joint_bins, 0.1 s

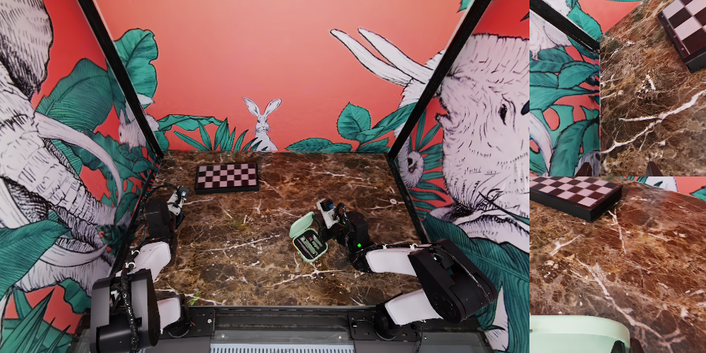R joints 24 84 19 40 -11 -6, 329 -129 96, 75 51 -42, 57 -82 2, 2. L joints 9 70 24 21 -5 43, 352 397 139, 85 28 -44, -7 -77 -64, 34. Camera -121 55 880, 63 0 -78, 1 -100 1

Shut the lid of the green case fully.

128 128 128 129 129 128 0 128 128 128 128 128 128 95
